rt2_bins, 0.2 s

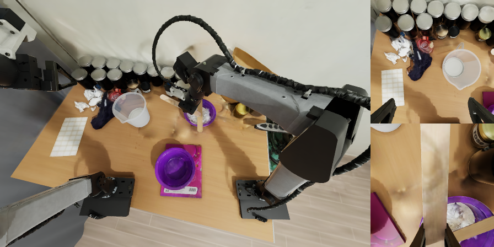R 318 1 115, 10 25 -96, 88 -47 -3, 24. L 277 351 325, 51 1 -86, -3 -100 -3, 93. Camera 57 -2 572, 38 1 -92, 2 -100 0

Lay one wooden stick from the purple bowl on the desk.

0 126 150 124 127 130 104 202 128 128 128 128 128 128 0
